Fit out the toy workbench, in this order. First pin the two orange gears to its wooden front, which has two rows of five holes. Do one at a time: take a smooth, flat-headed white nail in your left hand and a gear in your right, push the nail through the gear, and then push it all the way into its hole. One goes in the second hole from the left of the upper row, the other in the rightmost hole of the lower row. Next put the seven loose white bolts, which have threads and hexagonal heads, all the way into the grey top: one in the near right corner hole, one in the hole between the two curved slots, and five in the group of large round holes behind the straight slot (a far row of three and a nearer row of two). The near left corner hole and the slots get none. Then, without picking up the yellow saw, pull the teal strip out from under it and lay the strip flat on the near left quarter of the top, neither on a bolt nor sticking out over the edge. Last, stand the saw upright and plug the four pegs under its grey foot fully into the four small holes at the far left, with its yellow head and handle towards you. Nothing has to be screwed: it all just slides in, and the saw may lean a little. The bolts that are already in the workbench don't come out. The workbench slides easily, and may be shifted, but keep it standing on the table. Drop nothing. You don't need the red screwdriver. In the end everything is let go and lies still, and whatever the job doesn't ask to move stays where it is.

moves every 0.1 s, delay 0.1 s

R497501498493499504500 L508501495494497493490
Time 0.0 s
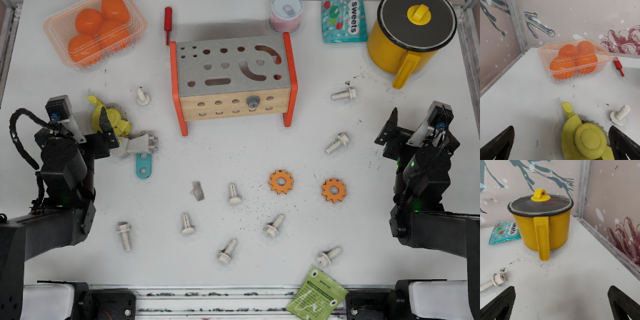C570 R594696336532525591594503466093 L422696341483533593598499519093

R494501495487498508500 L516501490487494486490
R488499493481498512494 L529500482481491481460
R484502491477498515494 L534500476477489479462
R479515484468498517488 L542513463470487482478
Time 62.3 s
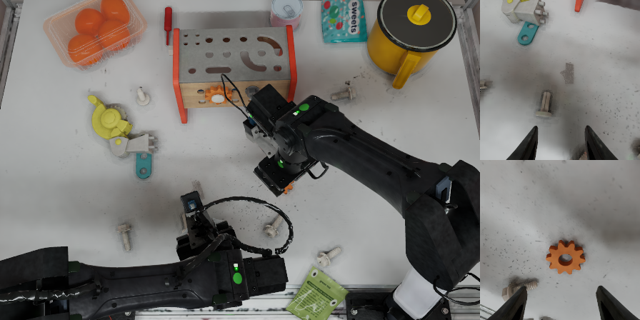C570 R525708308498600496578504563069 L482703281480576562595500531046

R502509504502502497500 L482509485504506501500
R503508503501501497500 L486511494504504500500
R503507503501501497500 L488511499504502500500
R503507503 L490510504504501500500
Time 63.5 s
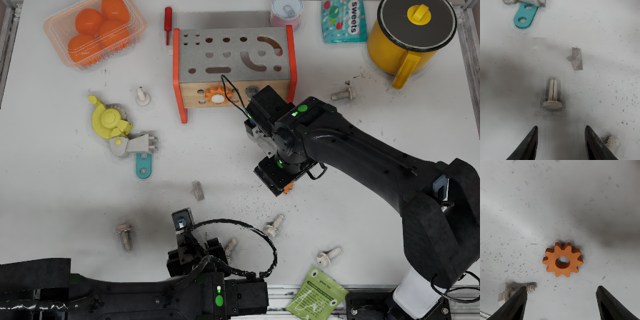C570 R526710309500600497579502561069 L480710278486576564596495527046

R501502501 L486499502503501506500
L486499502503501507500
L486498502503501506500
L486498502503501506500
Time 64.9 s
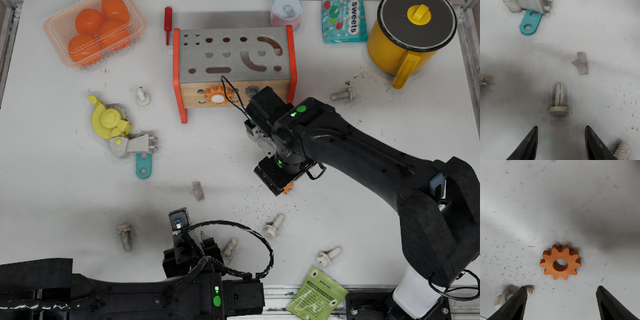C570 R526710309500600498579501561069 L477710279484573566597498526046

L497498499
L497498499
L497498499
L497498499
L497498499
L498499499
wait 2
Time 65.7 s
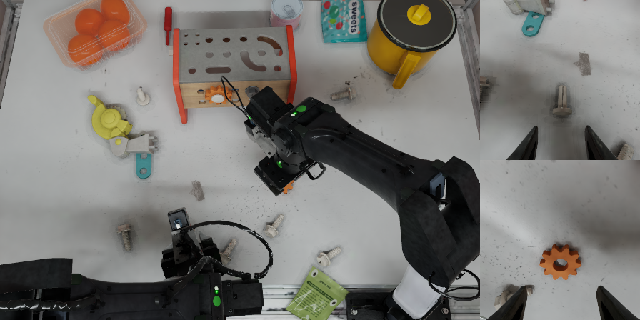C570 R526710309500600498579501561069 L477710279483573566597500526046

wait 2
R500510500 L500509504
R500521500501501500500 L500519508500502499500
R499527500 L501525510
R498527502 L504527512500502498500
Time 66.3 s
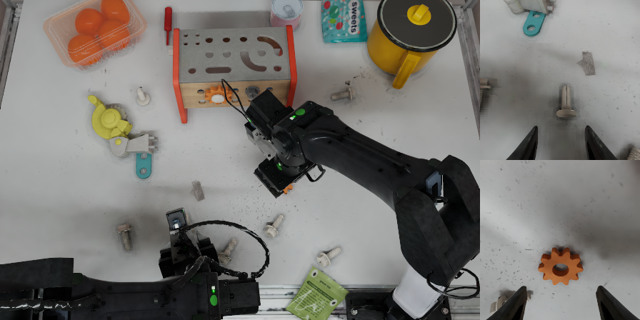C570 R527716308501600497579501561069 L474713280482573566597502524046

R496519505 L509523512501502497500
R495514506503500502500 L509520510501501497500
R496507506502500502500 L509513507501501497500
R497503505 L509508505501500497500
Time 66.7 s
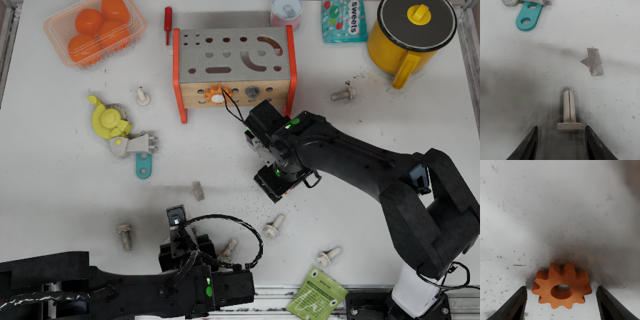C570 R526721309501600498579501561069 L474719283483573566597501523046

R498500503 L507505504
R499500502 L505505503
R499500502 L504505503
L504505502
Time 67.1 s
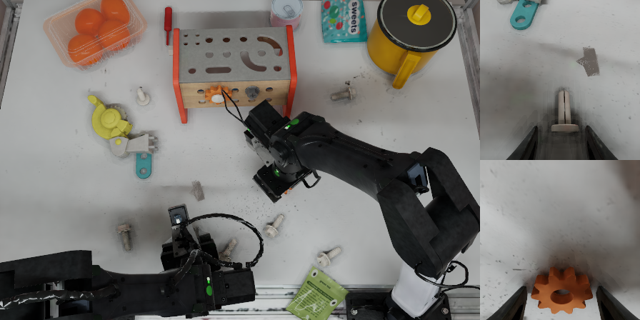C570 R526722309501600498579501561069 L475719283485573567597500523046

L503505502
L503505502
L503505502
L503505502
L503505502
L503504502
L503502502
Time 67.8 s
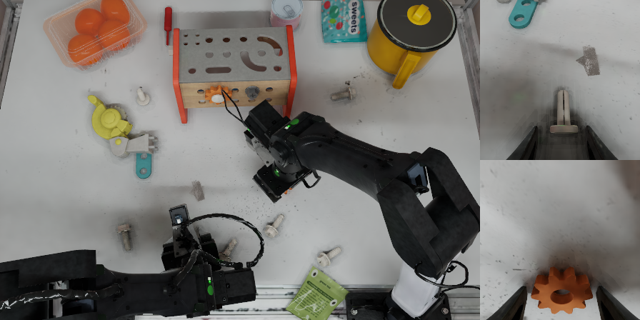C570 R526722309501600498579501561069 L476720283484573567597500523046

L502501501
L502500501
hold
hold
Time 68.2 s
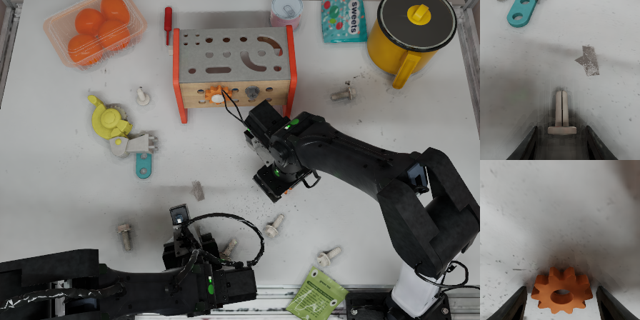C570 R526722309501600498579501561069 L476720284485573567597499523046

hold
R499500501501500500460 L501500501500500499460
R499500501501500500460 L501500500500500500460
R499500500500500501460 L501500500500500500474
R499500500500500501460 L500500500500500500476
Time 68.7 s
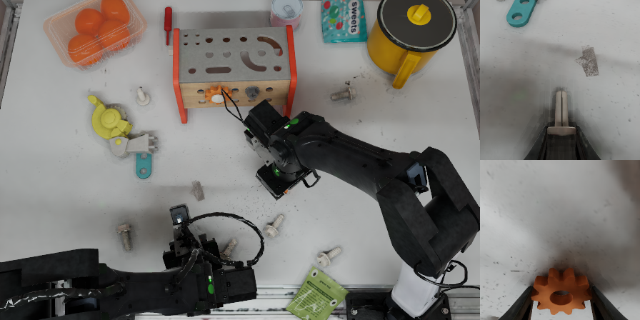C570 R526722309502600498579500561056 L476720284485573567597499523025

R499500500500500501460 L500500500500500500476
L501500500500500500476
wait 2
R499483499499499502490 L501486496499501500490
R499467499498499503490 L502472493
R494449497491487516490 L505461493484510495490
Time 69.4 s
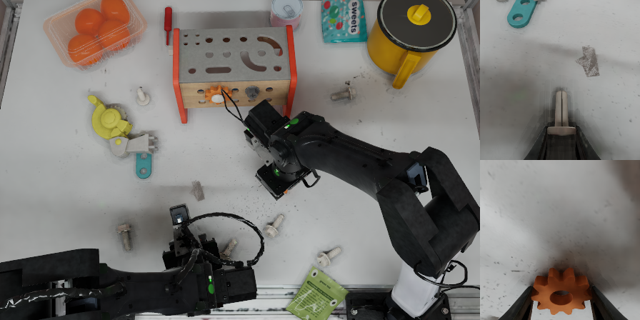C570 R526720309501600497579501561056 L476718284484573567597501523025

R491434495484477529490 L507455495470519490490
R490431490484468542490 L506462498466531485490
R486434483486463550490 L509472496469542483490
R481442474493461555490 L515485492481551482490
